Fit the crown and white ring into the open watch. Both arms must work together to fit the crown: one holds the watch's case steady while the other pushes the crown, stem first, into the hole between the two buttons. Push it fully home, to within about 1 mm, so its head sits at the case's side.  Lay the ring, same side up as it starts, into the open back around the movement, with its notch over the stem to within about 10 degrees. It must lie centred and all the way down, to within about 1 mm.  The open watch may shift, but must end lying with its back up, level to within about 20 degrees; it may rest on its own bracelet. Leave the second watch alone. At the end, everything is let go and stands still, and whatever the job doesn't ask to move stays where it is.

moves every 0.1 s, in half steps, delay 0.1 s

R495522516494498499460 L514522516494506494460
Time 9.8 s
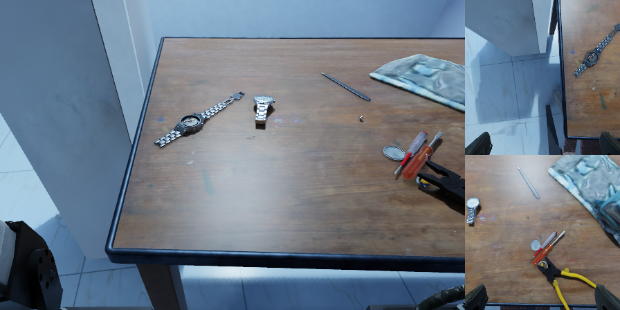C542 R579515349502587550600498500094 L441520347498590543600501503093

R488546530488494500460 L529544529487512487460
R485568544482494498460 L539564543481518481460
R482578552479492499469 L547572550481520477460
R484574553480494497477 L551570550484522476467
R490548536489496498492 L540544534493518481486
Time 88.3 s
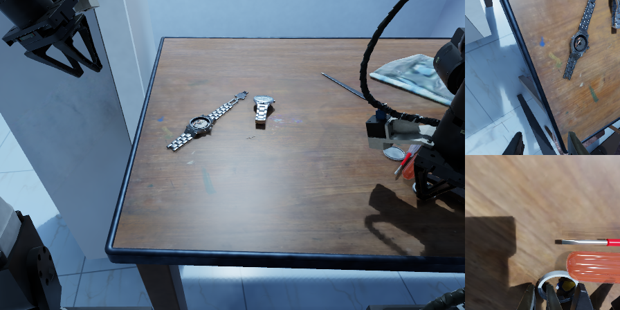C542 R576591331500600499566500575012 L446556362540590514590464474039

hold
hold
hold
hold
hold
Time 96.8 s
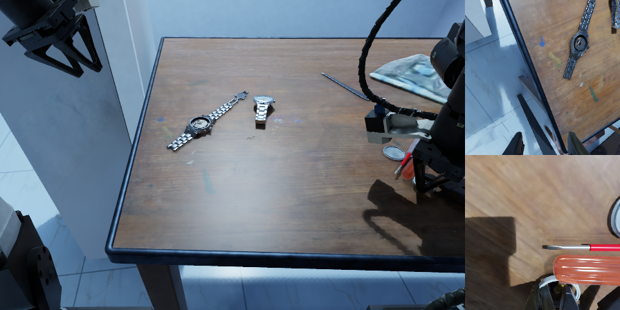C542 R576590333501600499567500575004 L446556362540590514590464474039

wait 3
R499500497
R497500493
R495500492
R495500492
R494500491
R495500490
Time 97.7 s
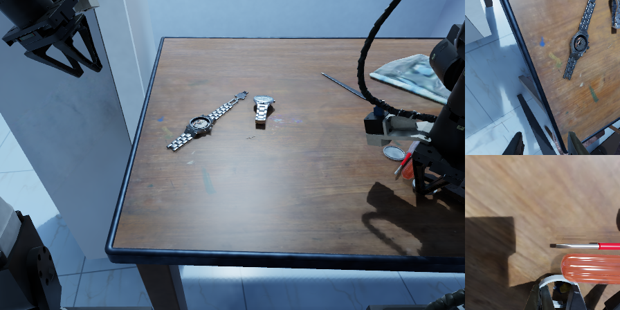C542 R575590332501600499566500575004 L446556362540590514590464474039

R493498489
R493498489
R493498489
R492498486
R492498486
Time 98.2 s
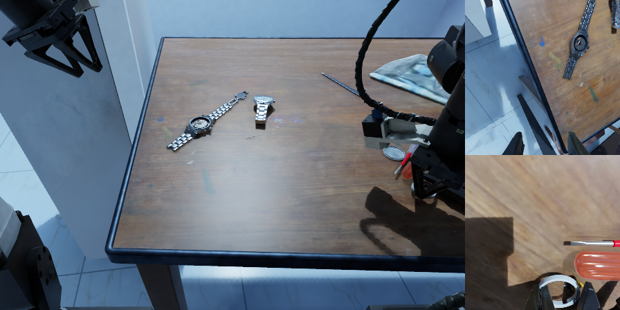C542 R574590329501600499566500575004 L446556362540590514590464474039

R492498483
R492500483
R492502483
R491502485
R495502490
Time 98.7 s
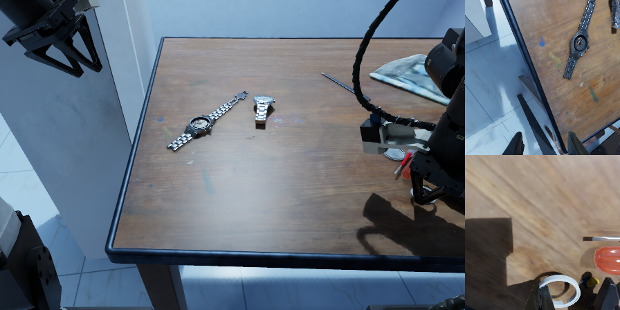C542 R572589326501600499566500575004 L446556362540590514590464474039

R494504491
R494506491
R495508492
R498508496
R499506502
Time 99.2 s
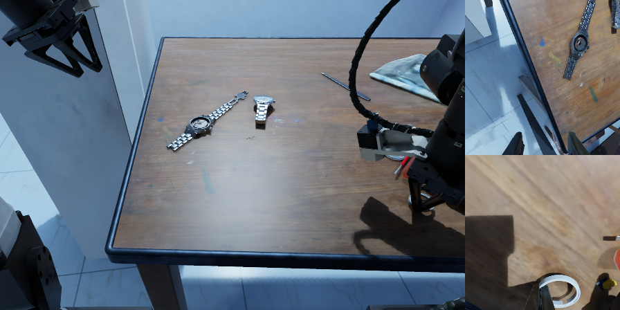C542 R570590324501600498566501575004 L446556362540590514590464474039

R499504506
R499502509
R501502510
R501502510
R502502508
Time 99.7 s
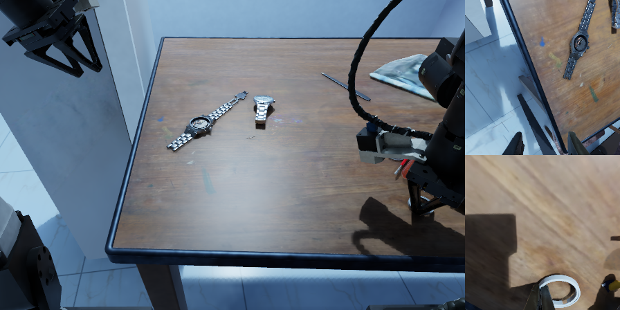C542 R570591323501600498567501575004 L446556362540590514590464474039

R500502507
R502502504
hold
hold
hold
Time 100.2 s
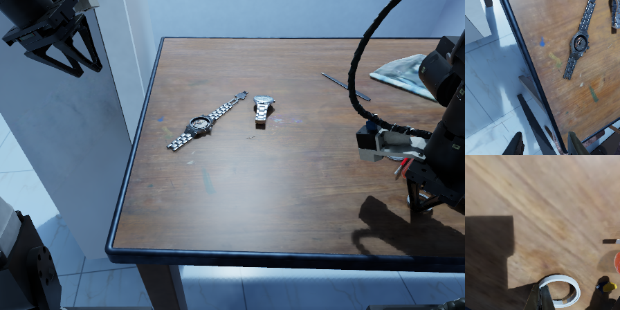C542 R570591324501600500567500575004 L446556362540590514590464474039

hold
hold
R499502497
R498502499498498499514
R500502500498498499508
R500502500498500499505
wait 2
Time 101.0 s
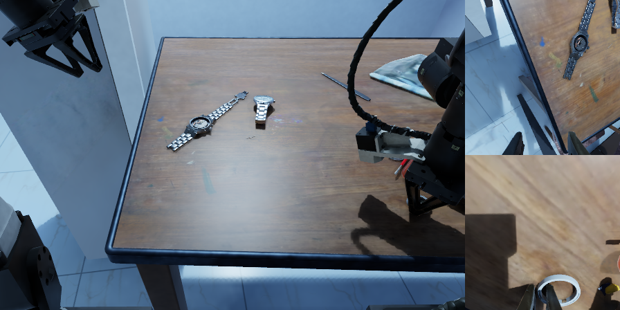C542 R570591324501600499567500575012 L446556362540590514590464474039

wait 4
R502496501
R502492501
R500482500
R500472500
R502464504502486504536
R503460507506474509536
R503464507509460512520
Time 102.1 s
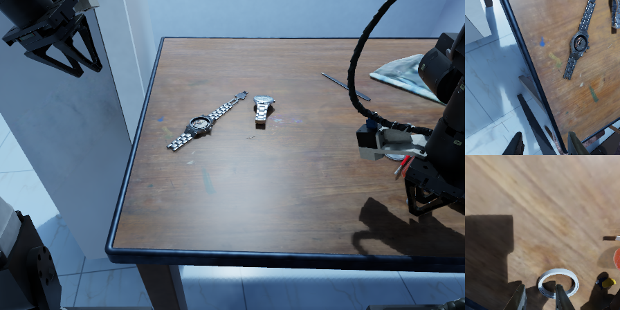C542 R570589324501600498565501576037 L446556362540590514590464474039

R504468505508454514500
R503474507508448517500
R504478509508444517500
R503482511510442518500
R502486513509442520500
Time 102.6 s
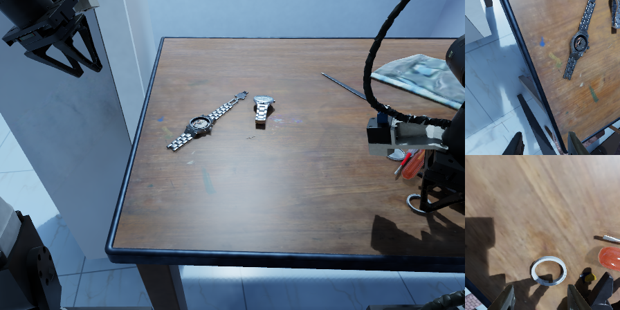C542 R572585325494600501543502590047 L446556362540590514590464474039

R501490510508450517500
R499490509507456516500
R497490505505470510500
R495490504505480508500
R495490501503490507500
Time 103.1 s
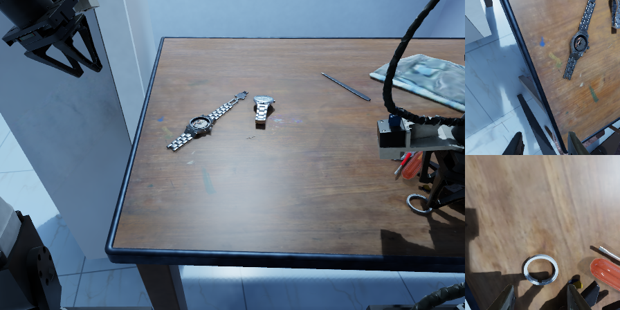C542 R573585327486599501520502598047 L446556362540590514590464474039

R496490500501494505500
R497490501501496505500
R497490501
R497492501
R498494499
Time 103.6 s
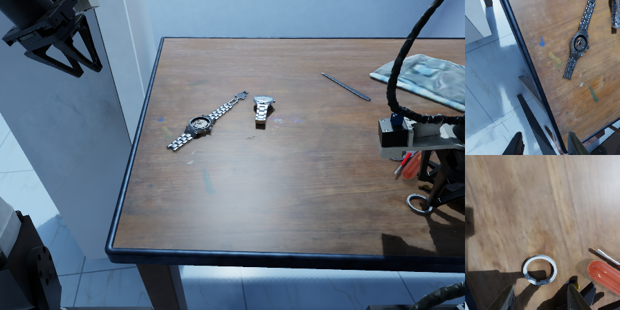C542 R573584327484599502516501599047 L446556362540590514590464474039

hold
hold
hold
hold
R502510501
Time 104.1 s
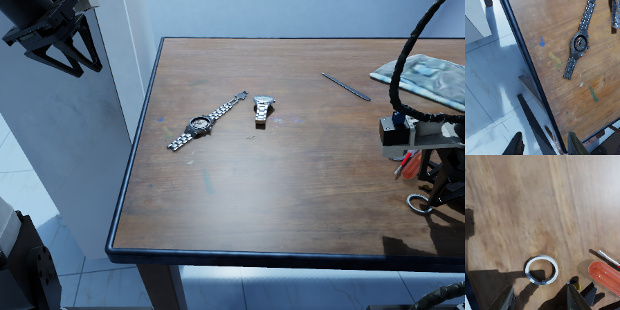C542 R573584327483599501516502599047 L446556362540590514590464474039

R502520501
R502522501
R501528498
R500532496
R500534496
R500532496
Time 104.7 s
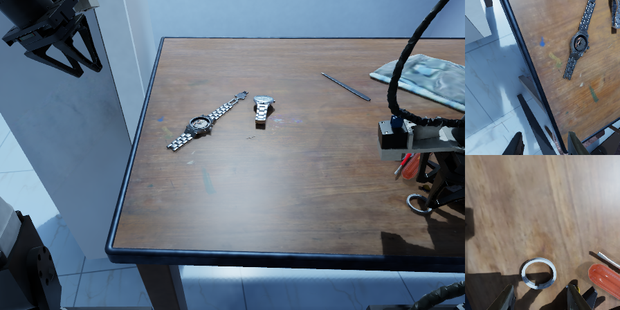C542 R573586327483599502516501599047 L446556362540590514590464474039

R499530497
R499528497
R499524497
R500520496
R499516495
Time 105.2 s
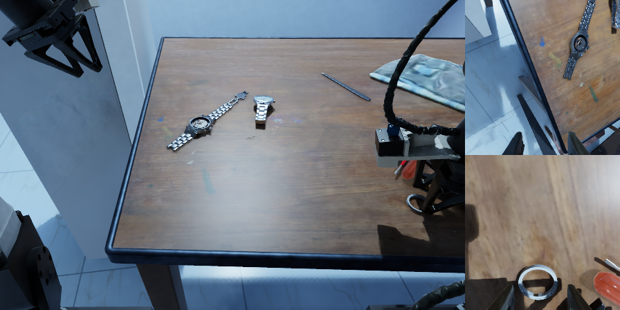C542 R573589327483599502516500599047 L446556362540590514590464474039

R499514495
R498514492
R498514492
R498512492
R499508497
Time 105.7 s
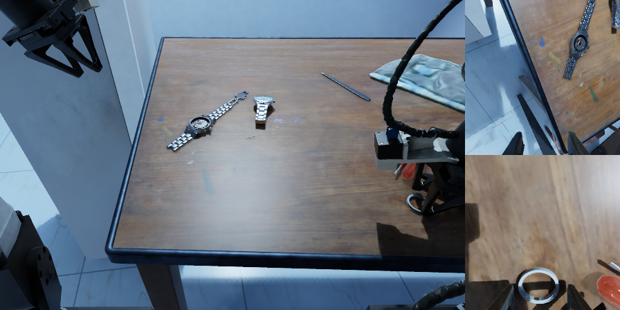C542 R573590327483599502516501599047 L446556362540590514590464474039

hold
hold
hold
hold
hold
